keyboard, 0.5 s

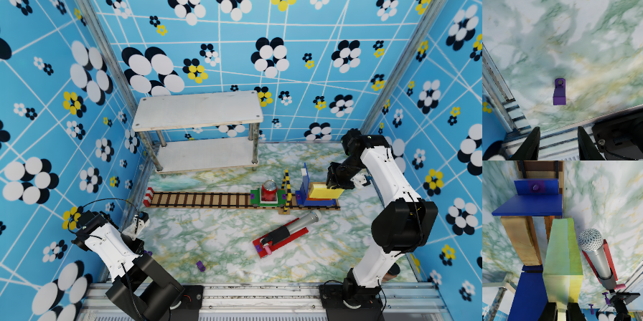R 325 707 447, -26 97 1, -2 0 -100, 11. L -375 785 242, 4 99 13, 94 1 -33, 40. Camera 894, -1 77 64, 100 1 0

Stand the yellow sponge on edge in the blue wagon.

R> a2 f25 w4 l2 x11 L> d1 x1
